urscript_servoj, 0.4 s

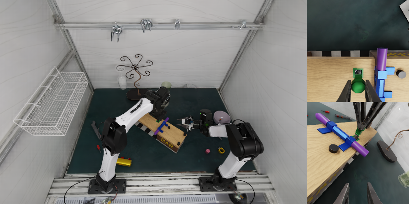R joints 8 100 38 27 -60 -60, 346 -123 105, 31 91 -29, 87 -15 47, 27. L joints -39 117 112 -68 -1 0, 357 15 155, 22 -17 -96, -63 -78 -1, 21. Camera -135 66 887, 64 -2 -76, -2 -100 1
servoj([0.1353, 1.7389, 0.6639, 0.4775, -1.0398, -1.0533]) # right
rq_move(181) # right
servoj([-0.6821, 2.0477, 1.9481, -1.1783, -0.0148, -0.0059]) # left
rq_move(199) # left

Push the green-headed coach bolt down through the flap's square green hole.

rq_move(179) # right
servoj([-0.6801, 2.0399, 1.8720, -1.1107, -0.0110, -0.0105]) # left
rq_move(255) # left
